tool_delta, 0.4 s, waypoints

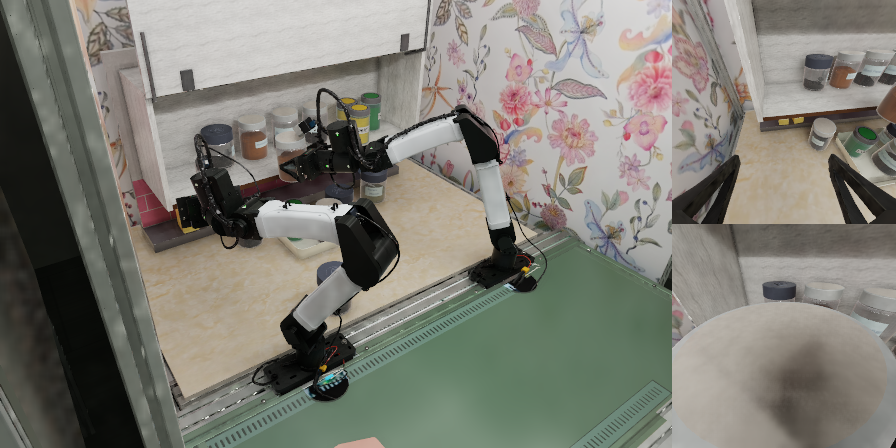R -115 606 1241, -86 22 47, 47 -2 88, 79. L -293 589 1004, -43 26 87, 90 0 44, 91. Camera 866, 0 54 84, 100 0 0

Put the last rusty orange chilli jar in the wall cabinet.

R516500495500505503481 L502501499499500500501
